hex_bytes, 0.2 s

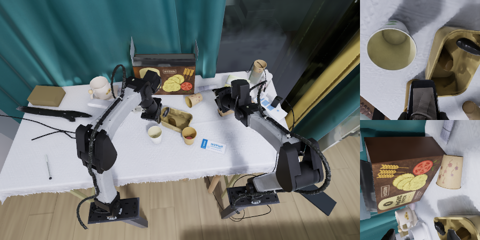R 150 700 576, -41 52 75, 28 86 -44, 47. L -118 732 481, 18 98 12, 24 -16 96, 30. Camera 914, -2 84 53, 100 2 0

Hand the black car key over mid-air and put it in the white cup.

7F18088007F67E97FC7D18307DF83083980D7F6BB8
